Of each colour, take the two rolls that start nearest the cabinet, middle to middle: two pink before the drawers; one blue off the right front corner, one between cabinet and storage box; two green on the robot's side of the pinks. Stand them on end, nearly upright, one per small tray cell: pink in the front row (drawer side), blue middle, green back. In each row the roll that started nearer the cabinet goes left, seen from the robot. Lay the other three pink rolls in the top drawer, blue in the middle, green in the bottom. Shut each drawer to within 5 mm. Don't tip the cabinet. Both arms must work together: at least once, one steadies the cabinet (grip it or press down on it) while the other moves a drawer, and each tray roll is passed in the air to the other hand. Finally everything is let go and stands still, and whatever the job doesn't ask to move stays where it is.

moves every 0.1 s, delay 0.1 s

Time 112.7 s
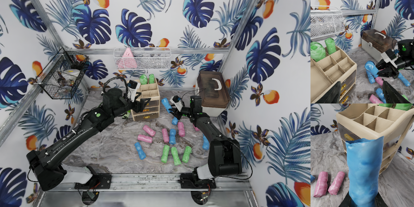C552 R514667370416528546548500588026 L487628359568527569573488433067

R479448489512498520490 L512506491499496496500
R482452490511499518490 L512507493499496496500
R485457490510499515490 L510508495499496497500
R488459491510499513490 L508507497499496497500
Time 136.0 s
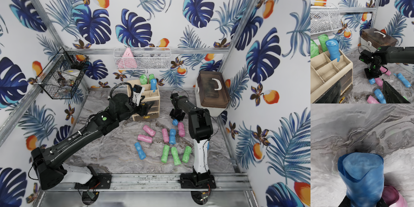C552 R539716379504600505589499455027 L490633359566526571575488435067

R491442501522485507490 L513502482499499495500
R489447500524482507490 L513501488499499495500
R486452501525481508490 L507500497499498496500
R483454505526480508490 L503501501499498497500
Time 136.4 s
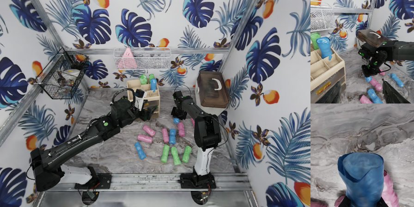C552 R538704375497598521595510469027 L494633353568524570573485434067

R480454506527479509490 L501503502
R478452506528479509490 L501503502
R476451506529479509490 L502504501
R475449505529479509490 L502503501
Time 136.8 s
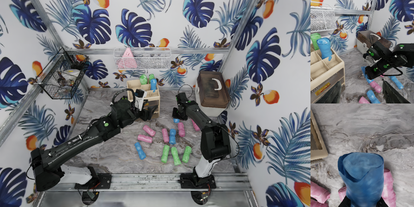C552 R535696373485591538597520489027 L494632354567523570574485434067

R473449504530478510490 L501503501
R472449503530478510490 L502504501
R471449502530478510490 L502504501
R470447502530478510490 L502504501
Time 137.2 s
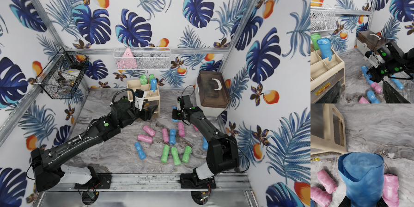C552 R530688371471581551596527512027 L494632354567523570574485434067

R470446502531478511490 L502504501
R470445500531478511490 L502504501
R469444499532478511490 L502504501
R470443498532478511490 L502504501
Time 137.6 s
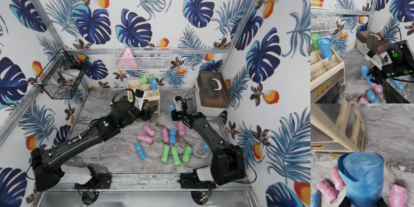C552 R524680370455567559589530535027 L494632354567523570574484435067

R470442497532477511490 L502504501
R470441495532477511490 L502504501
R470440494533477511490 L502503500
R471439493533477511490 L502503500
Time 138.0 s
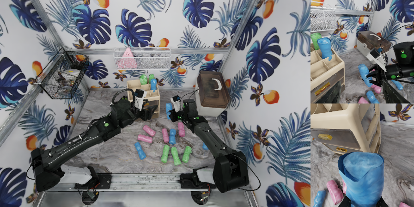C552 R517672368438550560578527556027 L494632354567523571574484435067

R472439493533478511490 L502503500
R474440492532479511490 L501503501
R479447492528482509490 L501503501
R482451492525484508490 L501503501
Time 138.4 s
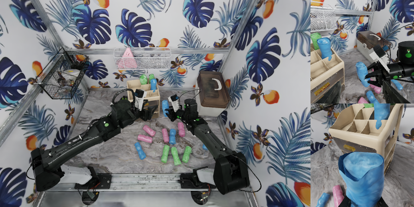C552 R511663367425533557565520574027 L494632354567523571574483435067

R485455493523486507490 L501503501
R486459493520488506490 L501503501
R488464494518489506490 L501502501
R489467495517490505490
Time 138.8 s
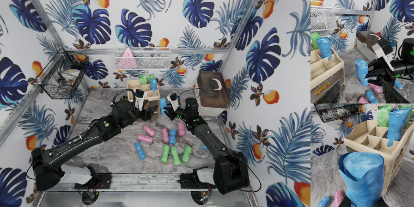C552 R507657366417522552555513582027 L495633354567523570574484435067

R491470496515492505490
R492470496514493504490
R492469496514493504490
R492469496515493504490
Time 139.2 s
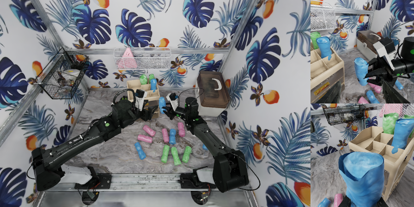C552 R506655366415519549551510585027 L495633354567524570574484435067

R493470497514494504490
R495470497513495504490
R496472496511496504490
R496473497510497503490
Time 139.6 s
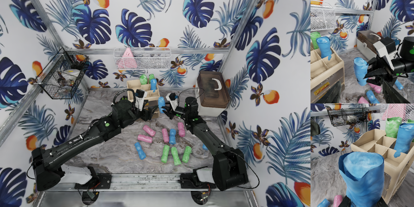C552 R505654366413516547549508587027 L495633354567524570574484435067

R497474497510497503490
R497475497510497503490
R497475497510497503490
R497475497509498503490
R498476498509498503490
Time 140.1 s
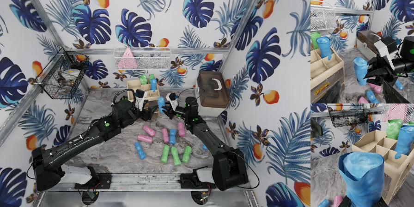C552 R505654366413516547548508587027 L495633354567524570574484435067

R498476498509498503490
R498476497509498503490
R498476497509498503490
R497476497509498503490
R497476497509498503490
R498476497509498503490
R498477497509498503490
R498477497509498502490
R498477497508498502490
R498477497508498502490
R498477497508498503490
R498477497508498503490
R498477497508498503490
R498477497508498503490
R498477497508498503490
R498478497508498502490
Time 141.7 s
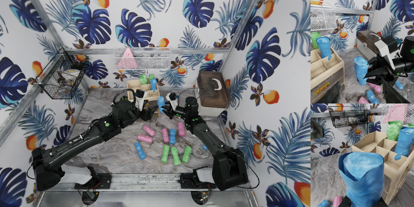C552 R504653366413514547548506588027 L495633354567524570574484435067

R498481498507499502490
R499484498505499501490
R499488498504499501490
R500489498503500501490
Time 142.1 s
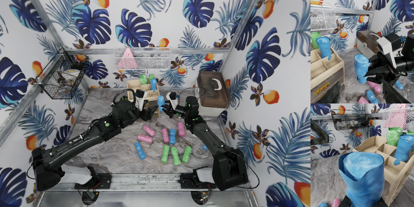C552 R504650366412512546547503588027 L495633354567524570574484435067

R500491498
R500491498
R500491498
R500492498 L504501503
R500493498 L507503507
R500494499 L517507516500500499500
R500496499 L524509523
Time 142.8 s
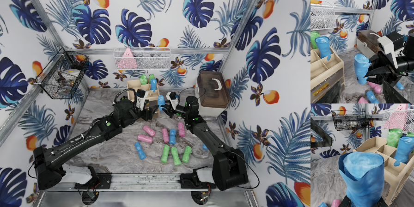C552 R504650366412511546547503588027 L497635356567525570574484435067

R500496499 L529507527501500496500
R500497499 L529504527501500495500
R500498499 L523498523502500495500
R500498499 L519493520502500495500
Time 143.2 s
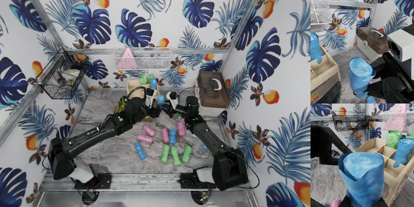C552 R504649366412510546547502588027 L506641364566526570575483436067

R500498498 L513493513502501496500
R500498498 L510496509501501497500
R500498498 L505498505501501498460
R500498498 L504498503501501498460
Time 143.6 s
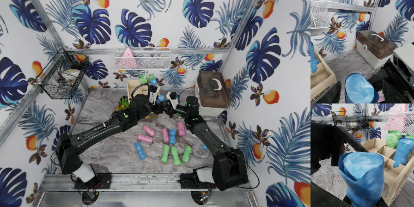C552 R504649366412510546547502588027 L509640368566524571575482436048

R500498499 L502498501501501498460
L504497499501502498469
L503497499501501498473
L503497500501501498474
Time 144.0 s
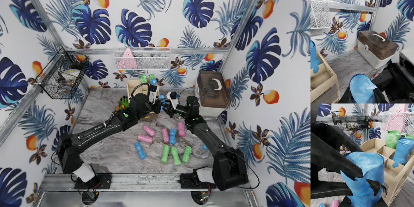C552 R504649366412510547547502588027 L509640369565524572576483437026

L503497500501501498474
R500499499500500500536 L503497500
R500499499500500500536 L503497499
R500499499500500500529 L503497499
L503496499
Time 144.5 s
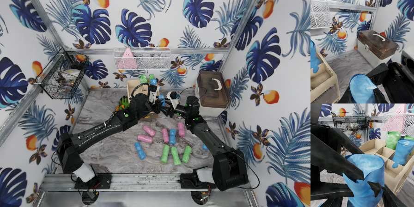C552 R504648366412509547547501588061 L509640369565525571576483437026

R500502500 L503496499
R500502500 L503496499
R500502500 L503495499
R506501497 L503495499501501498490
R512501493 L503495499501501497490
R524500488499503500500 L498493504
R535502484499506501500 L494491509
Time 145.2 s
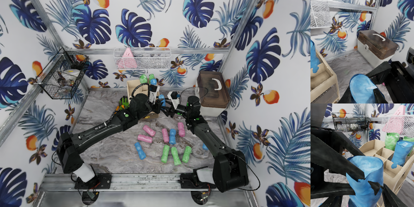C552 R507646365413508548548500588061 L509640369566525571575482437026

R526506486498504501500 L495492508
R522511491497507501500 L488486517501501500490
R522514496496511502500 L482482523501500502490
R522515498496513502500 L482481523
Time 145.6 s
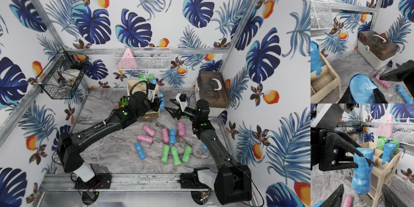C552 R516646361416506554554499584061 L506638374565524572576481437026

R521509501498513502500 L478484524501500504490
R517506503499511502500 L478489523500502506490
R514508504498510502500 L479492522499502506490
R510510505497507501500 L476493524500502507490
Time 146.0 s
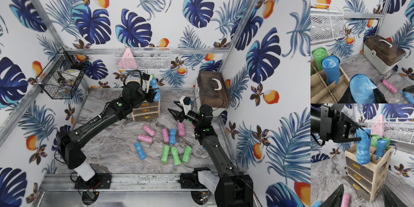C552 R521646360422504563563499578061 L497631384563525574578484439026

R507509505497505501500 L476493524501502507490
R505509505497503501500 L478494523502502507490
R504509504497503500500 L481496523502502507490
R504510504497502500500 L485498522503502507490
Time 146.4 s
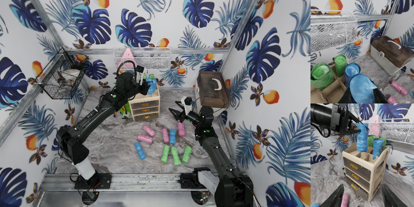C552 R522645360424503565565500576061 L489628393560527575580488441026

R503510503497502500500 L489499520503502507490
R503510503497502500500 L491500517503502506490
R503510503497502500500 L493499512503502505490
R503510503497502500500 L496499510503502504490
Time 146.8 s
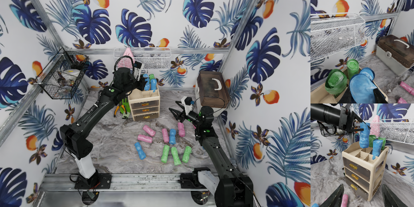C552 R522645360424503565565500576061 L485628400558529576580494441026

R503510503497502500500 L498499509503502503490
R502509503497502500500 L499499509503502503490
R502507503 L499499509503502503490
R501504502 L499499509503502503490
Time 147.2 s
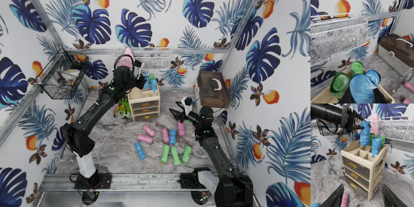C552 R523647361425504566566501575061 L485629403558529576580497441026

R500504501 L499498509503501502490
R500504501 L499498507502501502490
R500504501 L499498504
R500504501 L499498502
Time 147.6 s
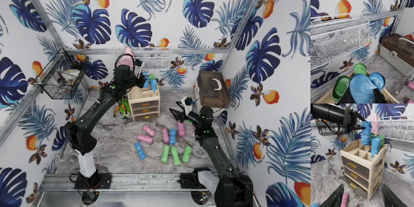C552 R523647361425504566566501575061 L485629405557529577580498440026

R500504501 L499498500
R500503501 L499498500
R500503501 L499497500
R500502501 L499498500
R500502501 L499498500
R500502501 L499497500
R500502501 L499497500
R500502501 L499497500
R500502501 L499497500
L499497500
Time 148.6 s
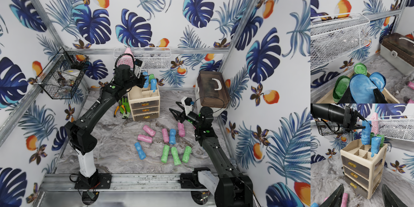C552 R523648361425504566566501575061 L485629405557529577580499440026

L499497500
L499497500
L500498500
L500498500
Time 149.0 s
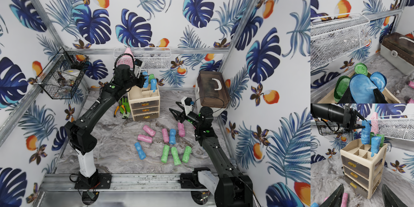C552 R523648361425504566566501575061 L484629406558529576580500440026

L500497500
L500497500
L500498500
hold
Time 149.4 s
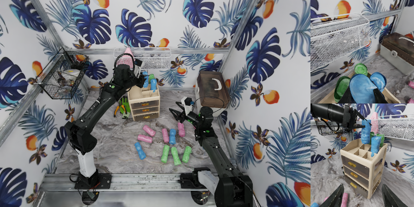C552 R523648361425505566566502575061 L484628406558529576580500440026

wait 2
R498504499499499498492 L500503500
R496508498498499495492 L500506500
R491517495495497489495 L501512501
R486523493493495484500 L501517501
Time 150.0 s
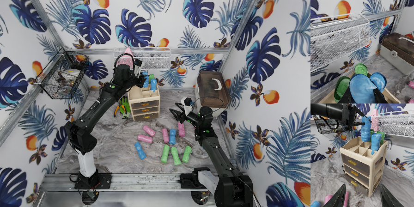C552 R523651361425510566566503575055 L484630406558529576580500440026

R480525490492493479500 L500517500
R478528488491492476500 L500513498501500500490
R477532486490493475500 L499508497
R478535485489493474500 L499505497503500499490
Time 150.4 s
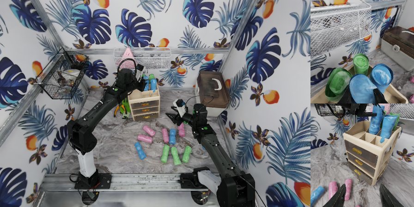C552 R516659358425531558561499579055 L485640407557534575580499440026

R479535484488493474500 L499507496503500498490
R481533485489493474500 L498508496504500498490
R482531485489493474500 L498505495504500498490
R482530485490493474500 L498503495504500498490
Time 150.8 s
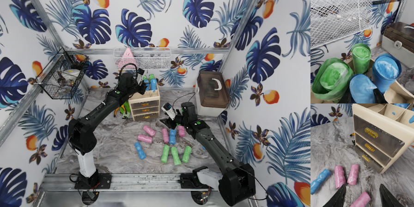C552 R507670353431556546553496585055 L485646407557533575580499439026

R482529485490493474500 L499503496
R482529485490494474500 L498502496
R483529485490494474500 L498503495
R483528486489494475500 L498503495
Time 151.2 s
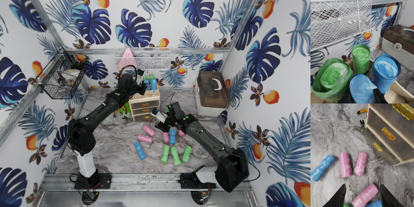C552 R499680348445577532545495589055 L485646407558530576580500439026

R484527486489493475500 L498503495
R484527485489493476500 L498503495
R485526484489493477500 L498503495
R488524484490494478500 L498503495
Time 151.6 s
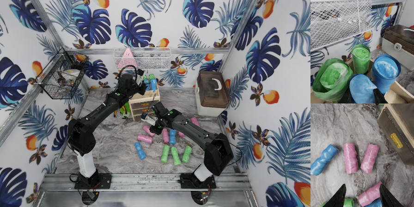C552 R492690345464591519536495593055 L485646407558530576580500439026

R492518487491496482500 L498503495
R496515489492497485500 L498502496
R498511490493498488500 L499503497
R497510491494497489500 L499503498
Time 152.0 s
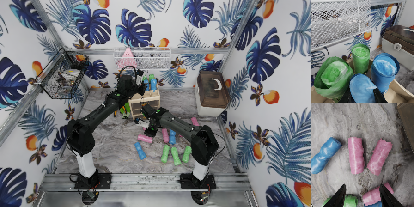C552 R489696343479597510532497595055 L485646406558529576580500439026

R496508491495497491500 L500503498
R496507491495497492500 L499503498
R497505492496498494500 L499503498
R497505493496498494500 L499502498
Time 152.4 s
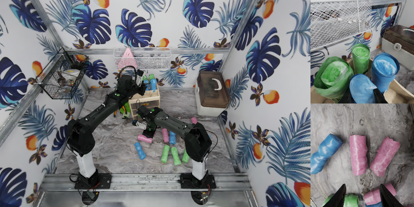C552 R487699342486599507530498595055 L485646406558530576580500439026

R497505493496498494500 L499503498
R497506493495498494500 L499503498
R498504493496498495500 L500502498
R499502494497498497500 L499502498
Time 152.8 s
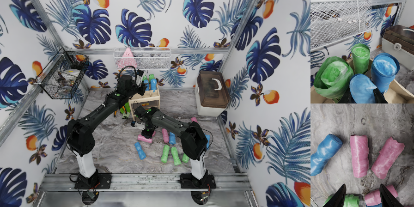C552 R486701341491599504529499596055 L485646406558530576580500439026

R500499494498498498500 L499502498
R499498495 L499502498
R499498495 L499502498
R498498495 L499502498
R498498495 L499502498
R498498495 L499502498
R498498495 L500503498
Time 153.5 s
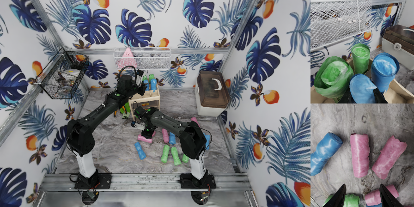C552 R486701341491600504529499596055 L485646406558530576580500439026

R498498495 L500502499
R498498495 L500503499
R499499496 L500502500
R500501497 L500502500
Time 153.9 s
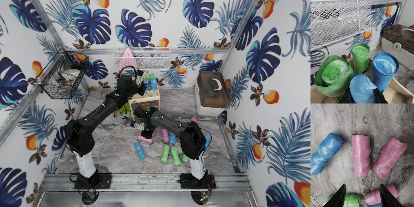C552 R486700341492600504528499596055 L484646406558530576580500439026

R501502498 L500502500
R500501498 L501502500
L501502500
L501502500
L501502500
L501502500
L500502500
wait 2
L500502500
hold
L500502500
R497506500499500500492 L500502500499500501517
R495511501500500500492 L500502501499500501517
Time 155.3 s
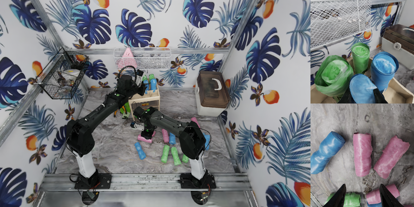C552 R486701340493600502528500596051 L484646406558530576580500439027

R491524502 L500502501499500501515
R488533503500499501500 L500498502
R491540503 L501495502
R494541503 L501493503
